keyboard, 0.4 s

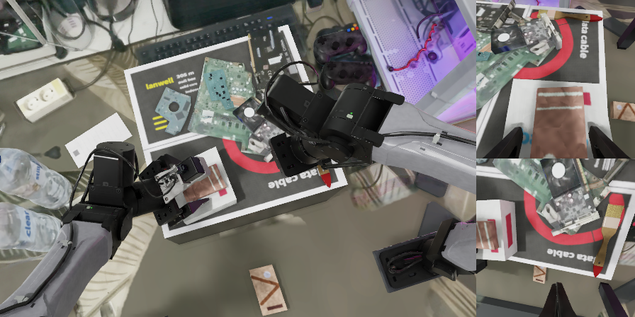R 91 690 194, -17 98 11, 90 11 42, 0. L -82 766 157, 68 65 33, 43 1 -90, 69. Camera 1038, 0 97 26, 100 0 0

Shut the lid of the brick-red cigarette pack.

L> d1 r16 i3
